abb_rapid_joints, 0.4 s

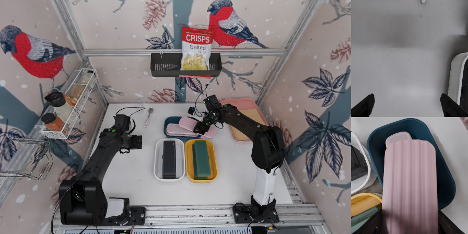R joints 24 114 95 -44 -16 -35, 426 -66 137, 28 44 -86, 88 -47 4, 74. L joints -3 76 59 -50 -2 -5, 301 297 150, 38 1 -92, 5 -100 1, 91. Camera -128 74 882, 64 -1 -77, -2 -100 1
T_ROB_R: MoveAbsJ [23.7,114.1,95.2,-44.2,-16.0,-35.3], vmax, fine, tool0;
T_ROB_R: g_MoveTo 74.0;
T_ROB_L: MoveAbsJ [-3.1,75.8,58.8,-49.9,-2.2,-5.4], vmax, fine, tool0;
T_ROB_L: g_MoveTo 90.6;

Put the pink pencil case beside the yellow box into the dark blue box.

T_ROB_R: MoveAbsJ [25.7,132.3,124.4,-61.1,-22.7,-52.4], vmax, fine, tool0;
T_ROB_R: g_MoveTo 33.5;
T_ROB_L: MoveAbsJ [4.1,75.1,58.4,-47.9,1.6,3.4], vmax, fine, tool0;
T_ROB_L: g_MoveTo 91.2;
